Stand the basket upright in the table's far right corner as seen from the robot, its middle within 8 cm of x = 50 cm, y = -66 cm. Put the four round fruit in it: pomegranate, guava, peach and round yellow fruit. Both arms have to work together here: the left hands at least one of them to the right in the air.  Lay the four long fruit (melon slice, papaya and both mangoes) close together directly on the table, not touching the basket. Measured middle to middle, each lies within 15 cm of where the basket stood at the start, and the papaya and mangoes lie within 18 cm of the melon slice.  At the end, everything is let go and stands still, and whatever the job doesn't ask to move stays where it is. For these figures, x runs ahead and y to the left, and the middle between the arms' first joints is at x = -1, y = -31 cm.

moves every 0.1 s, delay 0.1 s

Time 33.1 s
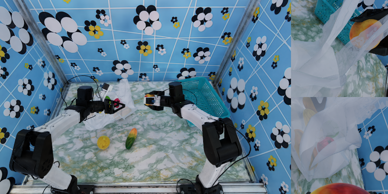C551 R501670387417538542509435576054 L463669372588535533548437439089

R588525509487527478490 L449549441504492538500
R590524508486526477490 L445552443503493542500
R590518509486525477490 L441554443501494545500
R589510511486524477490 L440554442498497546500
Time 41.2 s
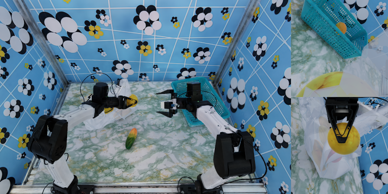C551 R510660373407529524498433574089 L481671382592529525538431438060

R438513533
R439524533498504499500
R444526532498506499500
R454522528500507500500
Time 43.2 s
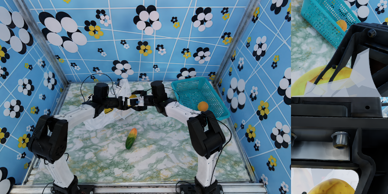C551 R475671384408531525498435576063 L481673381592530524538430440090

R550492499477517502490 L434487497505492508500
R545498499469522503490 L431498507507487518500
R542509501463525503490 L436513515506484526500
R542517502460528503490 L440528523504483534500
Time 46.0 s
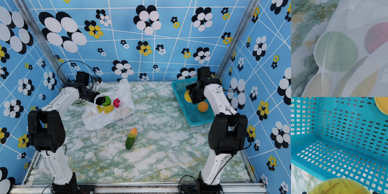C551 R565682396494588546531546417063 L424689401519587545592500461090

R522571499490521501490
R512575500494511499490
R508576502496505499490
R507561505499502498490
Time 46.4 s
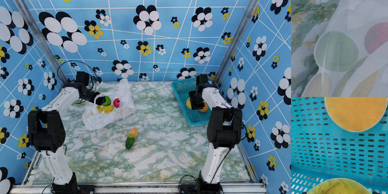C551 R570701396501593538510537408063 L424689401519587545592500461090

R507548505
R506529503
R506517502
R506513499
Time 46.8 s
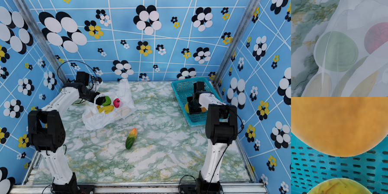C551 R570713398501592539509539408063 L424689401519587545592500461090

R505514495496500498490
R505515492495500498490
R505515492495500498490
R505513492495500498490
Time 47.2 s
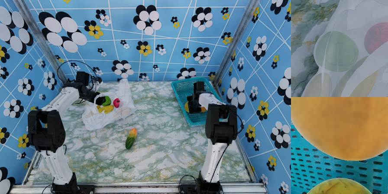C551 R570713399502591540509540409063 L424689401519587545592500461090

R504509493496500499490
R503506494497500499490
R501504495
R500503496
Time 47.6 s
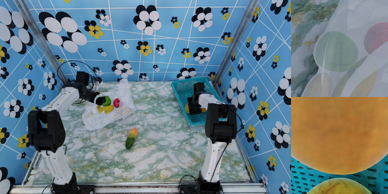C551 R571715398503592538508538408063 L424689401519587545592500461090

R500502496
R500502497
R499502497
R499501498
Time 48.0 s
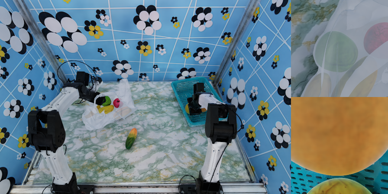C551 R572716397503593538509537408063 L424689401519587545592500461090

R499501498
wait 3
R500500500500500500527 L501511507
R500500500500500500527 L502522513500499500500
R500500500500500500523 L504537522
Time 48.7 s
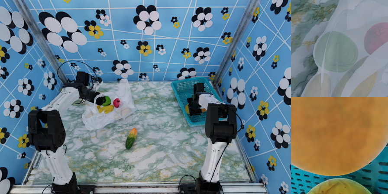C551 R571716397503593537509537407076 L424691401519587545592500461090

L506546528
R500483498 L507542529
R499466496 L509534528504499500500
R499438495 L509521524505499500500
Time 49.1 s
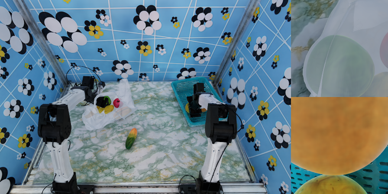C551 R571716396503593536509535407088 L425707407519589541592498462090

R499411499504499500500 L507514522506498500500
R492399501509488500500 L504509515504498501500
R485403496512478499500 L501505510503498501500
R477432489511467499500 L500501506
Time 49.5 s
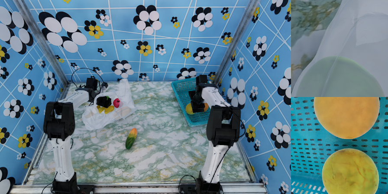C551 R571697395502594535513534407088 L427712412520588544592498462090

R470457488511459499500 L500499505
R466470491513454499500 L499499504
R464475491516452498500 L499500504
R464471495520452498500 L500500503501499501460
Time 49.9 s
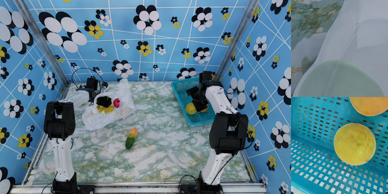C551 R566688388491592537545537419088 L427712413520587545593498462090

R464465500525452498500 L500500502501500501460
R463462503529451498500 L500501501500500501460
R462462503530451497500 L499501501500500500460
R460463502531452497500 L500500501500500500460
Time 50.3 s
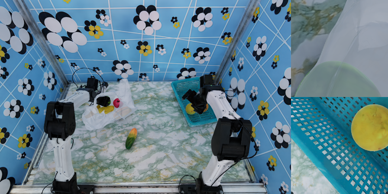C551 R559686384476588540575544451088 L427712413519587546593499463066

R460463502533452497500 L500500500500500500460
R460463501534453497500 L500484500
R460462500536453497500 L500468499
R460461500538454497500 L508447493501501495490
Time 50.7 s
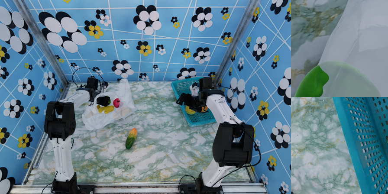C551 R551684382461581543589545496088 L427711414519587546593500463066

R460460498539455498500 L516432484502501491490
R460460497540456498500 L537432467504503478490
R460459497541457498500 L556433457508506468490
R460460496543457498500 L570443449507510460490
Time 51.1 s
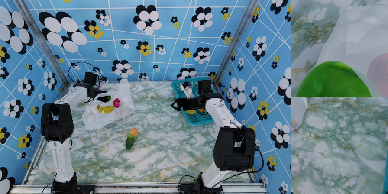C551 R543681380446572544583536542088 L432697411526583548593492463066

R461460494543458499500 L575452451506513457490
R462460493544459499500 L576453456505515455490
R461459492545460500500 L576451455504518455490
R461459490546461501500 L574445456503521457490
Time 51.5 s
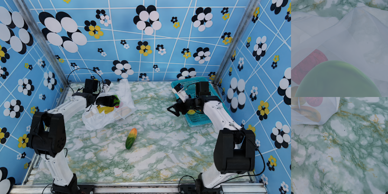C551 R535677379433562541561514578088 L453689396559566546580460455066

R462459489547462501500 L572441455503523459490
R463459488548463502505 L558445461502521467490
R463459488549464503505 L545453465502519473490
R464460487549466504500 L525462476503513482490
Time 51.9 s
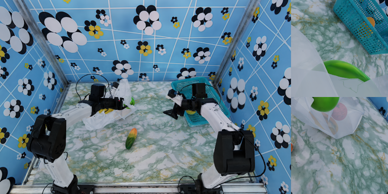C551 R525673377422551536531482593092 L473679385585542533553436445066

R465460486548467504500 L511472483503509488490
R471462487542472505500 L503479487503506493490
R476464488536476505500 L501483488503505495490
R483469490526483506500 L500485488503504496490
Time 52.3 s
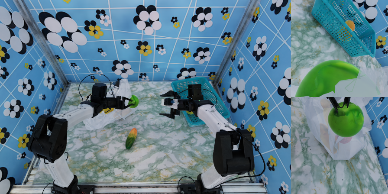C551 R517669375413540530506448585093 L478675383590533528543431442066

R488474492517488506500 L500486489503504497490
R490478493511492506500 L499487491503503497490
R492479493508493505500 L499490494503502498490
R492480493507494505500 L500496497
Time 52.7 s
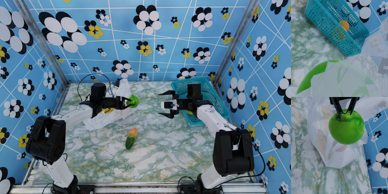C551 R515666375411536528500438578093 L478672381592530526539431439066

R492480493506494505500
R493481494505495505500 L500503500
R496484495504497504500 L499503501
R498489498503499502500 L499503501
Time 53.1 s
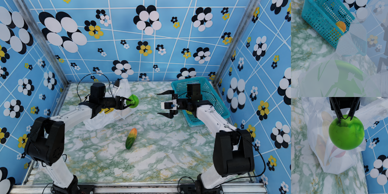C551 R513664373409532525498435576093 L478671380592529525538431438066

R499494499 L500502501
L500502501
R500502501
R501502501 L499502501
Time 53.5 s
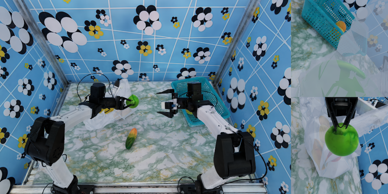C551 R513661373408529525498432574093 L478671380592529525538431438066

R501502501 L500502501
R501502501
R501502501
R501502501 L499502501
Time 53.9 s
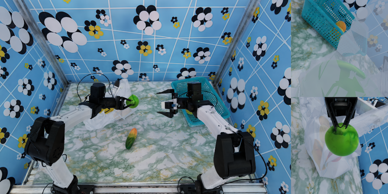C551 R513661373408529525499433574093 L478671380592529525538431438066

R501502501 L499502501
R501502501
R501502501
R485504508
R469506515
R448510523
R437513533
R437512536502503500500
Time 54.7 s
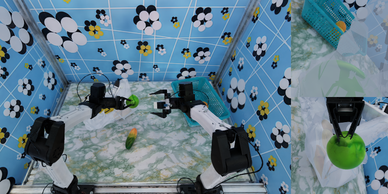C551 R501664374407531521496435576093 L478671380592529525538431438066

R441510535504505501500
R452507531504506501500
R458505528505506502500
R467502525505505502500
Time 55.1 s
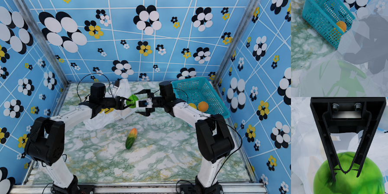C551 R482670380408533520494437577093 L478671380592529525539431438066

R472501523505504502500
R483498518504504502460
R490496514504503502460
R496495511504502502460
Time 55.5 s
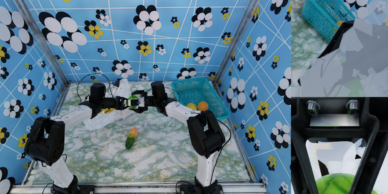C551 R474672384408532523496436577070 L478671380592529525539431439066

R496496510503502502460
R498497505503502502460
R500499500504502502460
R501499500503502501490 L501499500500500500525
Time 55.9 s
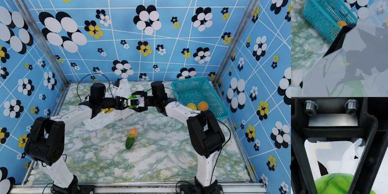C551 R474672384408532523497436577066 L478671380592529526539432438066

R501499500503501501490 L501499500499500500525
R501498500 L501498500499500499521
R500497499
R518493497502502500490 L486494497
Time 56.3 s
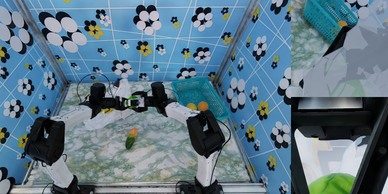C551 R474673384408532524498435576066 L478671380592530526539432438090

R535489495502503500490 L471490493
R559490506498512497490 L456492495497496506500
R576489521497520495490 L445493497496492512500
R583496531493526492490 L456502506494489522500
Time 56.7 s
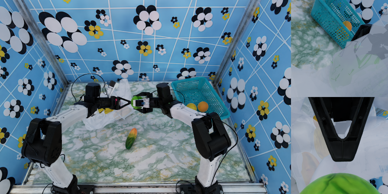C551 R485672385411534530503437578066 L469672381590533529543431443090

R584508533490529489490 L468511517493486530500
R583516533486530488490 L475522524492485537500
R583515534485531488490 L475537525488484541500
R584508536486532489490 L473549524485485544500
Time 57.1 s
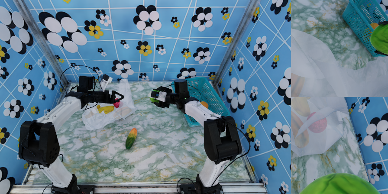C551 R512675396427546551521444580066 L459670389574553540567443452090

R585506539487533489490 L469551522484486546500
R586512538486533489490 L466544520486489547500
R586522537483533489490 L465538518487491547500
R587525535482533489490 L468531509489494540500
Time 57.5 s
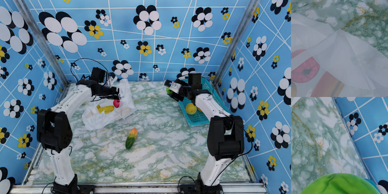C551 R539674408452557567542448575066 L454681401542582540590470467090

R588524534482533489490 L471525502490496534500
R589520532483533489490 L476517493491498524500
R589519531483533489490 L482509492494499516500
R584528527483531490490 L488505490495500510500
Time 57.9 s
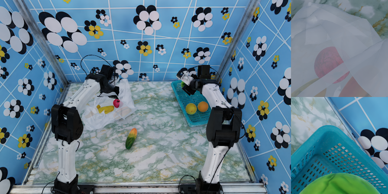C551 R565678422482570569561453564066 L449688405516592535596494472090

R579538523483529490490 L492503491496500507500
R557560512485521493490 L495502493497501505500
R536574504488514496490 L496501495498501504500
R518580499491508498490 L498501496498501503500
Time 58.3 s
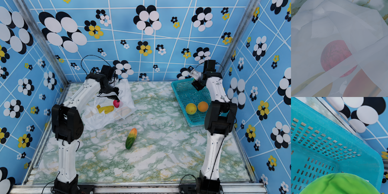C551 R587688431506579562572454552066 L447688403512594533596497473090

R511576504496504498490 L499501497
R509561507 L499501498
R507547508 L500502499
R506525507503501498490 L500502500
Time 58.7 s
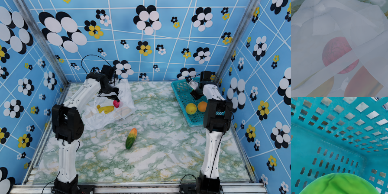C551 R589711429509584554574458552066 L447688402510594532596499472090

R506510507504501499490
R506505505503500499490
R505506502
R503508500
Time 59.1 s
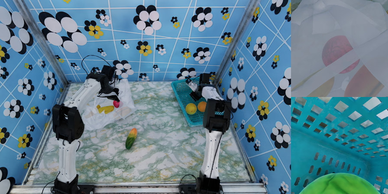C551 R590713431510582557574456550066 L447689402510594531596499472090

R502509499
R502508499
R502508499
R501507499
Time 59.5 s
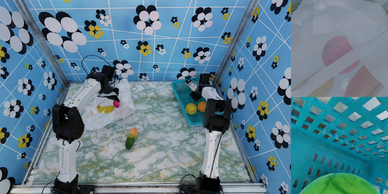C551 R590714431510581558574456550066 L447689402510594531596499472090

R501505498
R501503498
R501502498
R501502498
